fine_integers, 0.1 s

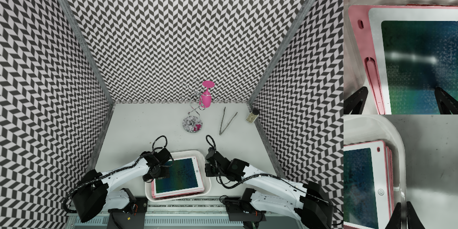R 164 -123 74, 31 27 -91, 11 -96 -25, 8. L 133 155 53, 1 -5 -100, 13 -99 5, 92. Camera -108 69 910, 63 1 -78, 0 -100 -1
16399,-12292,7377,-28364,-980,-4718,754,13340,15455,5282,30854,2074,146,9160

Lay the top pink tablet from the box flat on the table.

16658,-13904,6492,-28990,6,-4904,0,13470,15526,5000,30889,1995,11,9160
